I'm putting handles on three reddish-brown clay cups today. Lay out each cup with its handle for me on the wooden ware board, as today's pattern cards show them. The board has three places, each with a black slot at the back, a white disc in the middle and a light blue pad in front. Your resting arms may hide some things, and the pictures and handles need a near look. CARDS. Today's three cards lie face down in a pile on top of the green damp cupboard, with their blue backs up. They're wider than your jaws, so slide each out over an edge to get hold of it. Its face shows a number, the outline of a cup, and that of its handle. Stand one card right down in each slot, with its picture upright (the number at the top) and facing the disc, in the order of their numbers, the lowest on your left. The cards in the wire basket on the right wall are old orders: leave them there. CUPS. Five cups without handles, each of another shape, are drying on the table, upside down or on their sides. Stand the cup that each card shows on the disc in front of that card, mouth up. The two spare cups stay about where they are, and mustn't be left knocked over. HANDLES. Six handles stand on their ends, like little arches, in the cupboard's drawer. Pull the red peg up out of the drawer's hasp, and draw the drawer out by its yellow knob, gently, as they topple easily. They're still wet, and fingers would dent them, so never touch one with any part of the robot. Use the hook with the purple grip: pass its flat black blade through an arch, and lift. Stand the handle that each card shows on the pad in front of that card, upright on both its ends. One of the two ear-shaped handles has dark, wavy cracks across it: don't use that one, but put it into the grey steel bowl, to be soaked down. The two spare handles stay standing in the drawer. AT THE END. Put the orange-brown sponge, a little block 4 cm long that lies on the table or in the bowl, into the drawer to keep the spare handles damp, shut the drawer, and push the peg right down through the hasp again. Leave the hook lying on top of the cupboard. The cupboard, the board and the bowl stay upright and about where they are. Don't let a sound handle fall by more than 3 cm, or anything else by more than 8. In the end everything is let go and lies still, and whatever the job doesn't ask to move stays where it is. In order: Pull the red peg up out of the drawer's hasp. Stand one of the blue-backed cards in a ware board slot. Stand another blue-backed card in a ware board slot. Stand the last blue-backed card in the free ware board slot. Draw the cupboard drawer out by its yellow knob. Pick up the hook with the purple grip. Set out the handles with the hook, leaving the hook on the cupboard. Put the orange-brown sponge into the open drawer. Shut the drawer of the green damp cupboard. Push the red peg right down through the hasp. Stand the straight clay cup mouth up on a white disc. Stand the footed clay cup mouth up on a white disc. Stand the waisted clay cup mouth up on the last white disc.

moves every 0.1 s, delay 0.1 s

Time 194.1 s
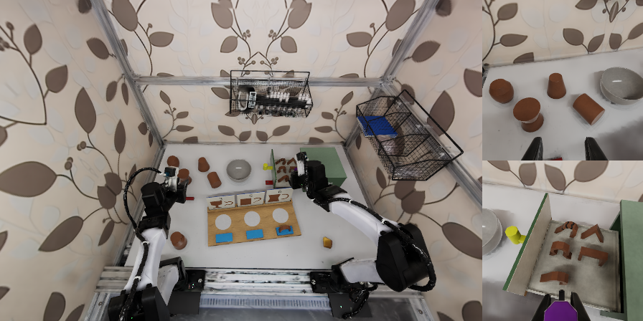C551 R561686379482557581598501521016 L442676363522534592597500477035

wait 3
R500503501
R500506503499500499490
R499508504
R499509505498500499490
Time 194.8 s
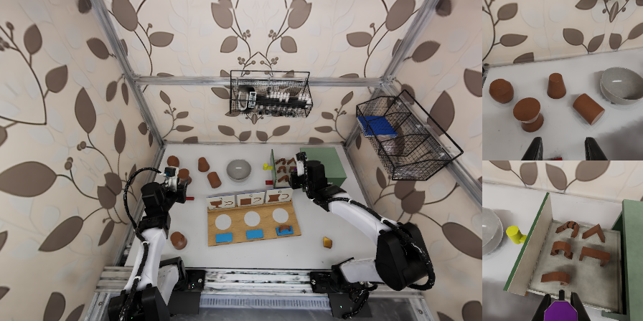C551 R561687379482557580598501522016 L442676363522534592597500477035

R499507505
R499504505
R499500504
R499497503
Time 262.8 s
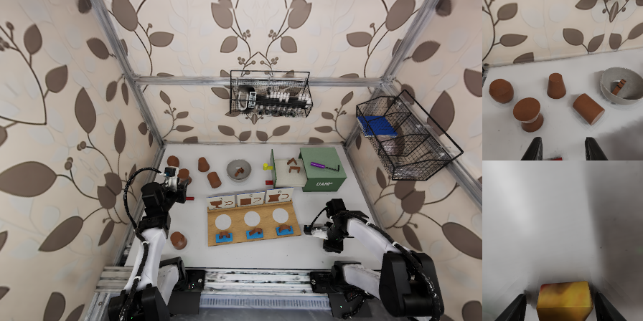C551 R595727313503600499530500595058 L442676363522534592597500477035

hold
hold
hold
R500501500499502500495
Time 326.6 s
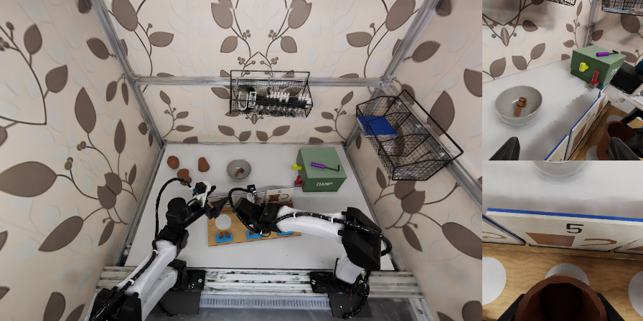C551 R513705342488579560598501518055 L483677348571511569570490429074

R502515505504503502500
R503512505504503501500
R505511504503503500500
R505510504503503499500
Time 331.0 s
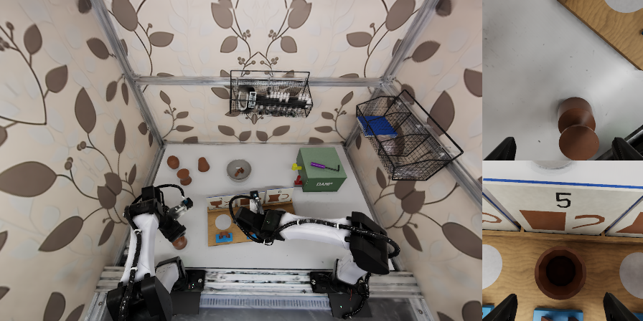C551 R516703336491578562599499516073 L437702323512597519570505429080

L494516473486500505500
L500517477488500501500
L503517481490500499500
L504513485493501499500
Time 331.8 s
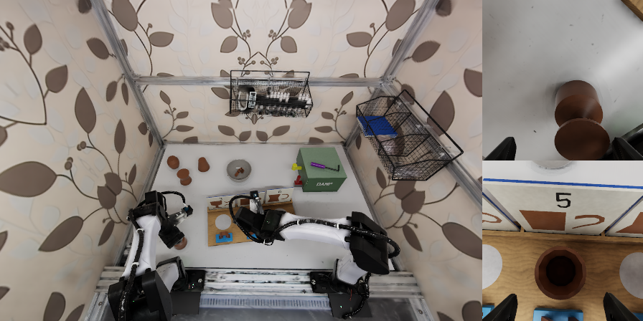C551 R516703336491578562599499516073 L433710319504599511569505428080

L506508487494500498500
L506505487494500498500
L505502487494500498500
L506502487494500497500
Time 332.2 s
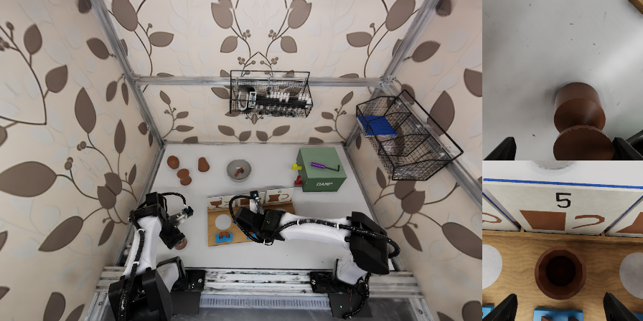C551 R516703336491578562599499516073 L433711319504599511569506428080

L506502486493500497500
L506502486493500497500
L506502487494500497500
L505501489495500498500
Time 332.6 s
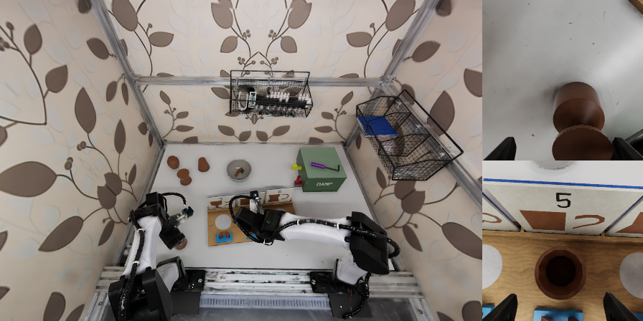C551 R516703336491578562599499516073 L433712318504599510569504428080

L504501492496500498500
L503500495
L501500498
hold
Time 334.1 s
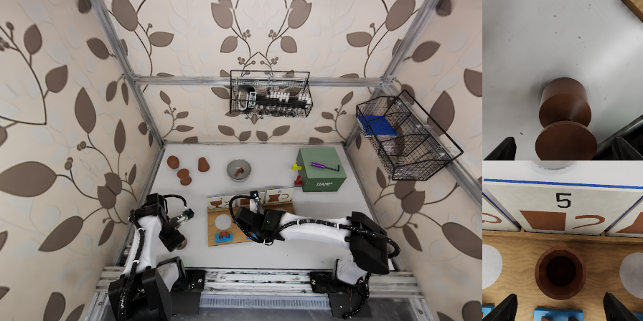C551 R516703336491578562599499516073 L434712315506600506569500428080

L500519505502497501500
L501522504502499501500
L500521504
L499514505503500501500
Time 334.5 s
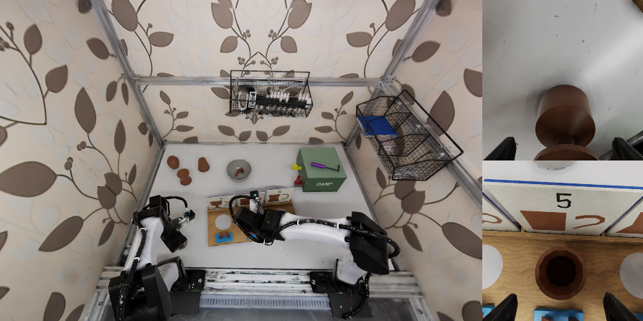C551 R516703336491577563599499516073 L435717316506600506571500429080

L499512505
L500511503501501501500
L501512500
L501512499
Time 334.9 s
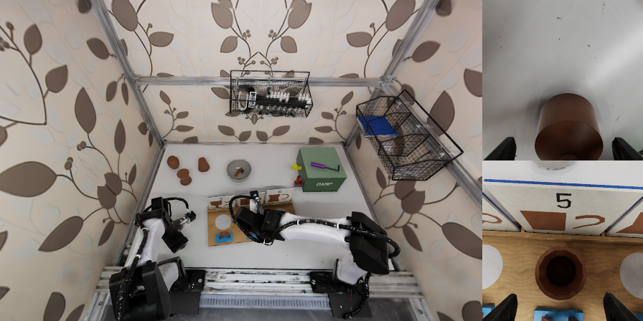C551 R516703336491577563599499516073 L435720317506600507570501429080

L501512499500501500500
L501512498
L500509499
L500506499
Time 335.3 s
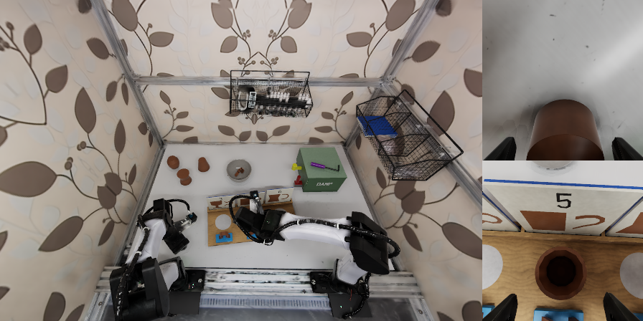C551 R516703336491577563599499516073 L435723316506600507570500428080

L500504500
L500503499
L501504499
L501503498
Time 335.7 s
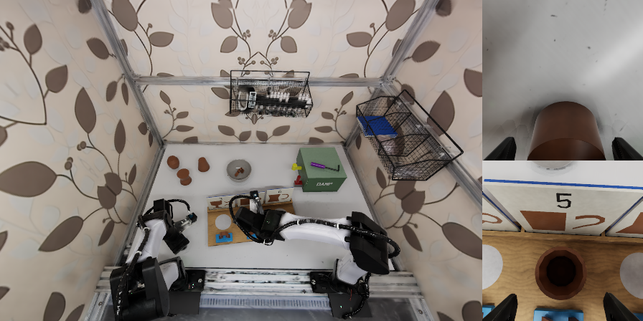C551 R516703336491577563599499516073 L435723316506600507570501428080

L500503498
hold
hold
hold
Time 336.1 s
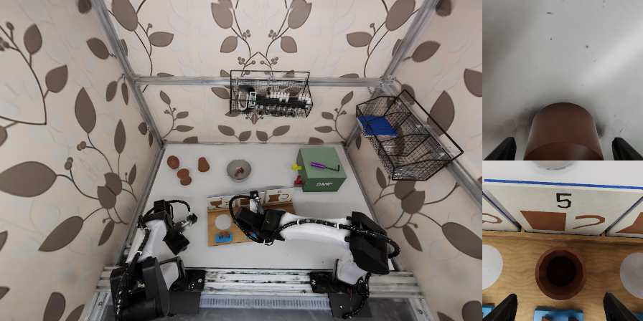C551 R516703336491577563599499516073 L436724316506600507570501428080

hold
R500500500500500500509 L500500500499501500494
R500500500500500500509 L500500500499501500494
R500500500500500500505 L500500500499500500488
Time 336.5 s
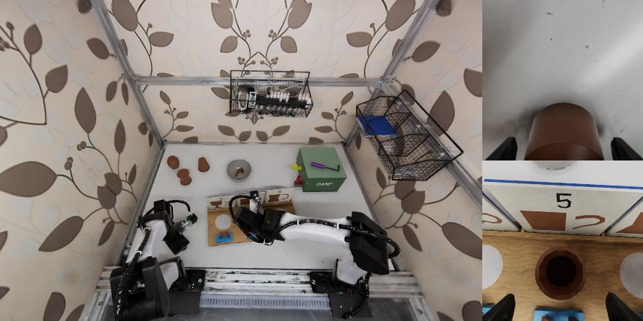C551 R516703336491577563599499516079 L436724316506600507569501428077

L500499501500500500488
L500499501500500501488
L500499501500500501488
L499499501500499500488
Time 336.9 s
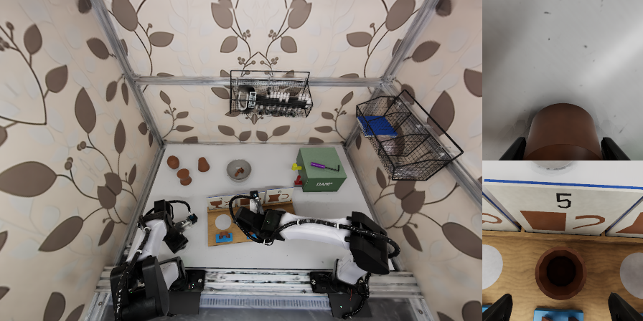C551 R516703336491577563599499516081 L436725316507600506569500427060

L498499501500499500488
L499499501500499500494
L499499501500499500494
R502501503499499504500 L500484498500499500494
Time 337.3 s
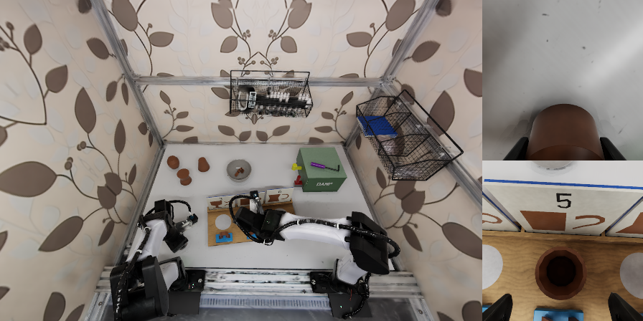C551 R516703336491577563599499516081 L436725316507600506568500427057

R504503506497497508500 L501469496500499500504
R505504505496497508500 L501470497
R509499506496497510500 L507466498501499497500
R508494506496496512500 L514467496500499494500
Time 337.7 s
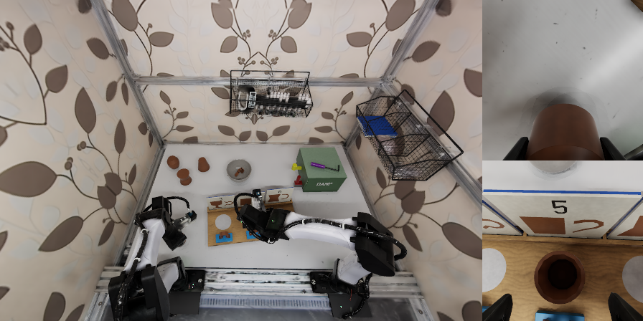C551 R517702337485577562599506516081 L436717317506599509569502427057

R511490506496496514500 L520460498501499491500
R507493504496496511500 L517468500501499492500
R506493504496496512500 L523474504501500490500
R507495504496495513500 L530479508500501487500
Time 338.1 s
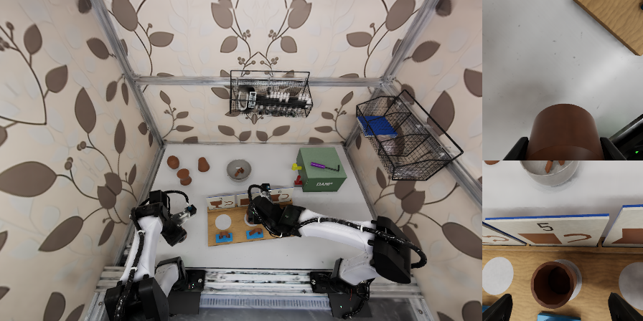C551 R520697341475575561597519516081 L439707318511599511569500428057

R512493506496496514500 L536475515501502485500
R509493505497496512500 L529478515502501487500
R505491505497495513500 L529478518504501487500
R506493505497495514500 L530477519506501487500
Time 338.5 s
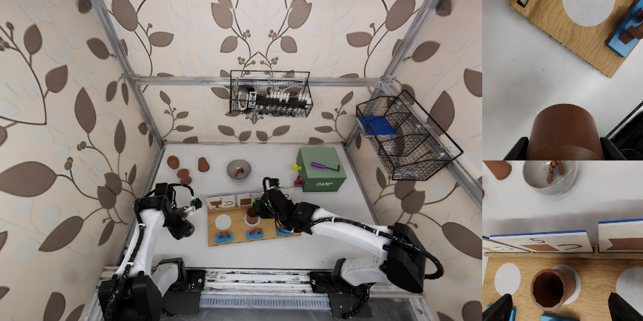C551 R525693343466573560594532515081 L448701322522597511565493425057

R510493506497495516500 L533473525508502486500
R507493504498495514500 L528475523509502488500
R504491504498494514500 L530475523508502487500
R504491504498494515500 L533474523508502486500
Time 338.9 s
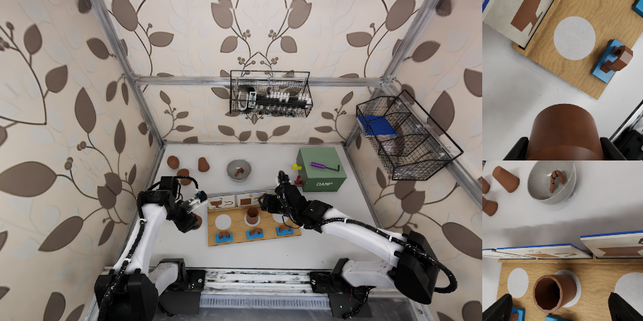C551 R530690347457569559589544513081 L456695327532594514562490422057

R507490506498494516500 L538471526509504485500
R506492504499495514500 L532474523509503486500
R504491504499494515500 L533473524509503486500
R504491503498494516500 L536472525509503485500
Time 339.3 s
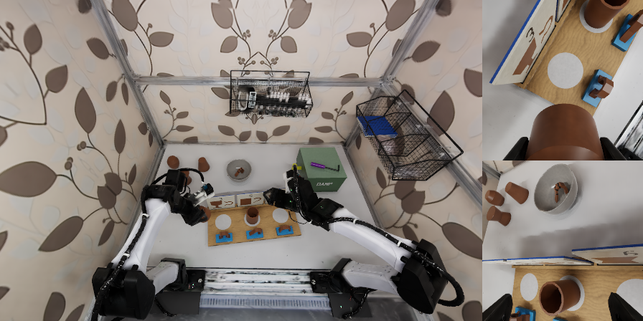C551 R534686350449563559582555511081 L465690332542589517558488419057

R506491504497495518500 L541469528510504483500
R504491504498496516500 L535472525509503485500
R503490503498495517500 L535472525510503484500
R505489504498495518500 L538471526510504483500
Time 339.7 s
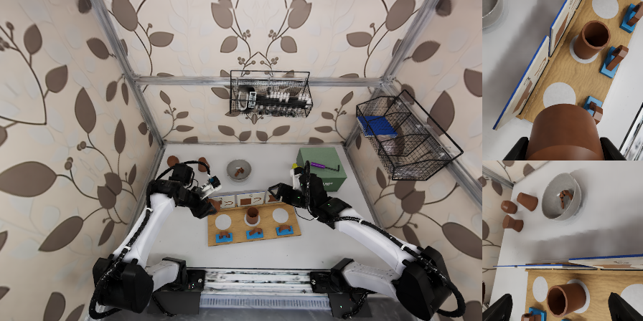C551 R538684353442558557574566509081 L474685338552583519554485417057

R510487506498495520500 L543468529511506482500
R506488504499495517500 L537470526511505484500
R504491503499494517500 L537469527512505483500
R504495504498494517500 L539468527512505482500
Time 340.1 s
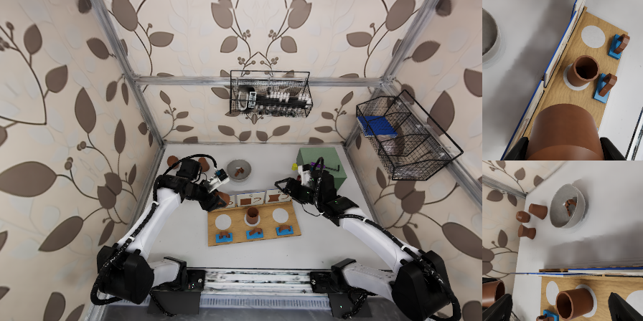C551 R544681357435550558564576506081 L484681344562576520549483414057

R507498506496494518500 L544465529512506480500
R505501506496495515500 L538467526512506483500
R504499505497494516500 L538465526513506482500
R506496503498494517500 L541464527514506481500
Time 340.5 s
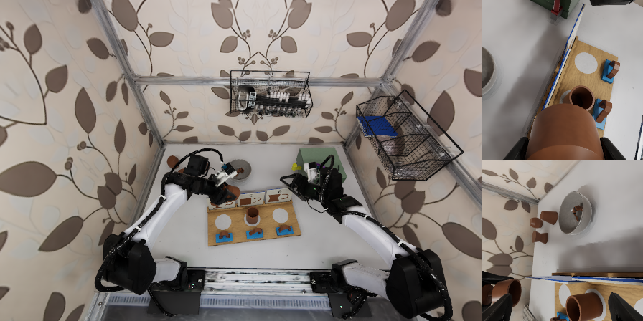C551 R548679360430542557553585503081 L494677349572567520543481412057

R510493505498494519500 L546462528514507479500
R507494504499495516500 L538465524513506482500
R506494503499494516500 L538462525514506481500
R507494502499494517500 L540460526515507480500
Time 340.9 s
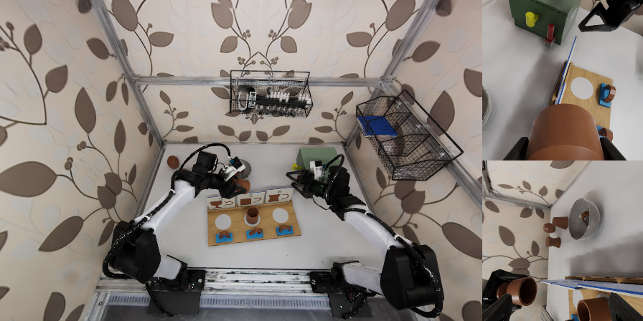C551 R553677364425533558540591501081 L505675355580556520537480409057

R511494504499494518500 L545459528516508479500
R509496502500495514500 L536463521514507482500
R508495501500494515500 L536462521515506481500
R510494501500494516500 L538461522516507480500
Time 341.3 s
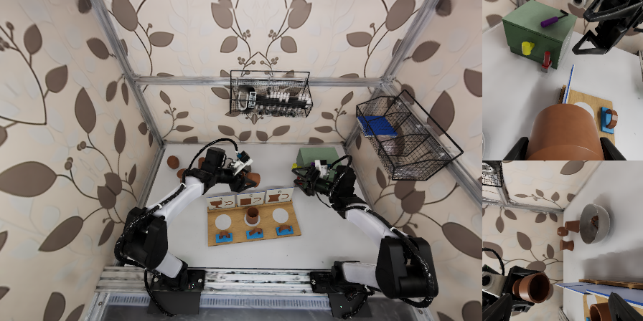C551 R557675367422522558527596499081 L515672361587545519530480407057

R513495503500494518500 L543462525517507479500
R516498505499495518500 L545464526517507478500
R515498504499495518500 L544463527518507477500
R515497503499496517500 L542461527518506477500
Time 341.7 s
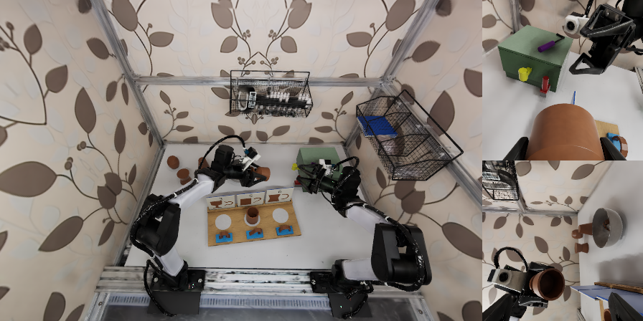C551 R563674371419511558511599497081 L527672368593532517524481405057

R503492506501496513500 L542462526519506477500
R491489509502496510500 L541463524519505477500
R485487512503497507500 L538464521518505478500
R486487512504498505500 L528464514516504482500
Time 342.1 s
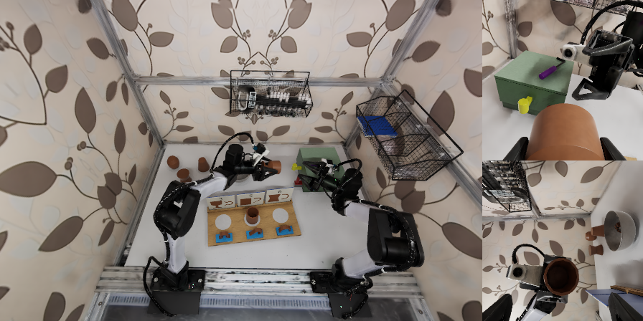C551 R565673375419501558497600494081 L540672377598516515518484403057

R493491508504499503500 L520468510514503485500
R499496503 L515471506513503487500
L514477506511503489500
L513483504509503491500
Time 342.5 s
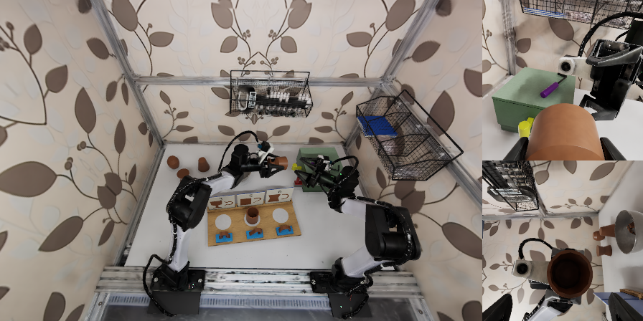C551 R562670377418497558494600496081 L546671381599506514514487402057

R499502500 L511484503509502492500
R499503500 L510481502509502492500
R499502500 L509480502509502492500
L509480502509502492500
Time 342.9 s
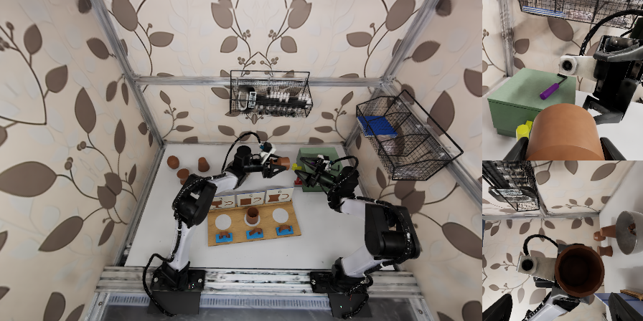C551 R562670377418497558494600497081 L549674383599504512513486402057

L509481502509502493500
L507481501509501493500
L505480500509501493500
L504478499509501494500
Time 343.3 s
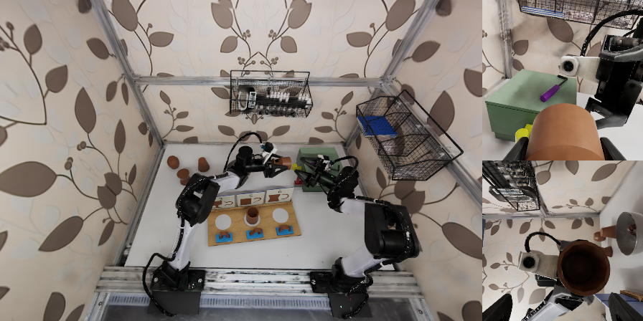C551 R562670377418496558494600498081 L551675384599503511512486402057

L503478499509501494500
L503478499509501494500
L503479499509501494500
L502481499508501495500
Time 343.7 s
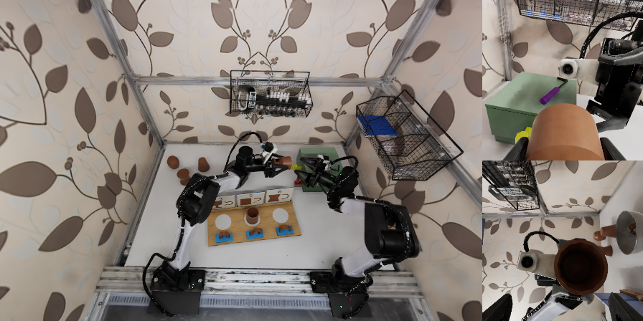C551 R562670377418496557494600498081 L551674384599501511511487401057

L501486499506500496500
L500492499503500498500
L500496500
L500499500
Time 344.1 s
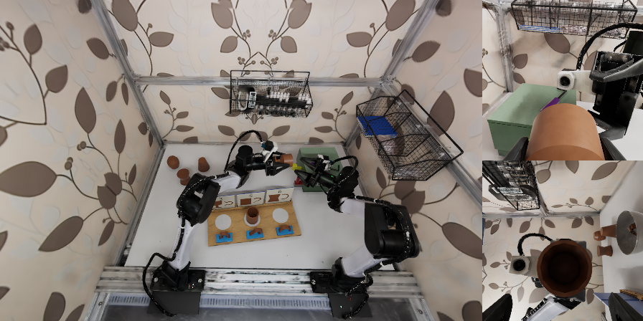C551 R562670377418496557494600498081 L552670384599497510510493401057

hold
hold
R496502505499501499500
R492503511498502499500
R486502514
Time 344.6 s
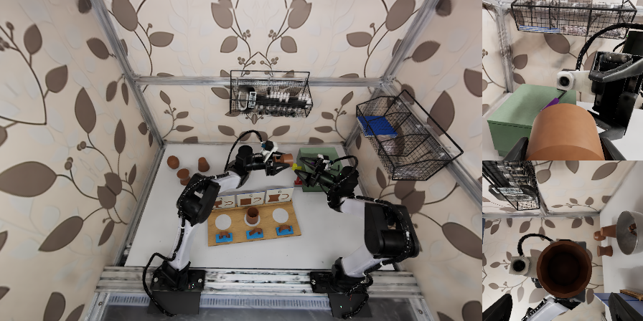C551 R562670378418496557494600498081 L552670384599496510510493401057

R484503514
R485503513499503500500
R492503510499503500500
R493503508
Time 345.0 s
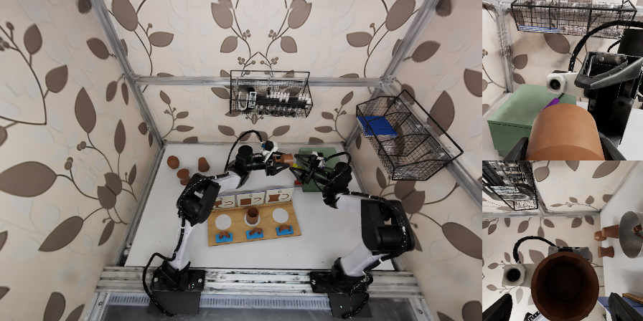C551 R557670381417497556494600497081 L552670384599496510510493401057

R494500507
R492499506
R491500506500501500500
R492502506
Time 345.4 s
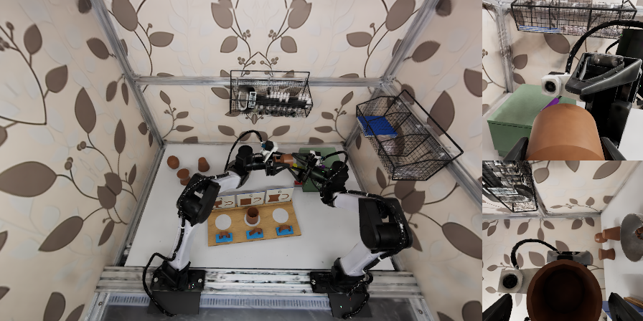C551 R554670383418497557494600498082 L552670384599496510510493401057

R492502506
R494501504
R496500503
R498501503
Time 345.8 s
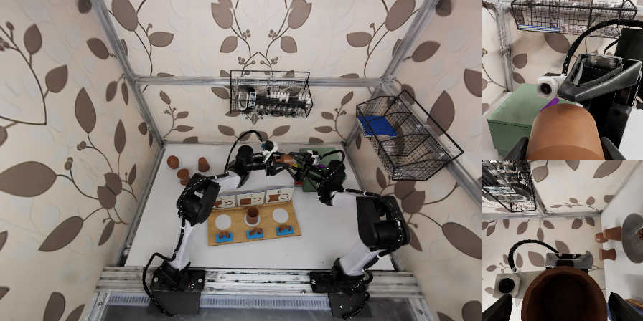C551 R552670384418497556494600498082 L552670384599497510510492401057

R499502502
R499501502
R499502501
R499502501
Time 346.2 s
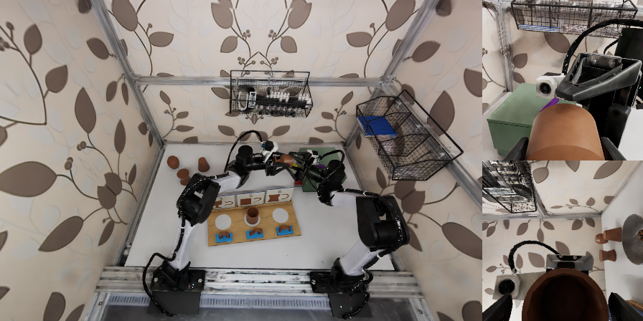C551 R552670384418497557494600497082 L552670384599497510510492401057

hold
hold
hold
R500500500500499500494
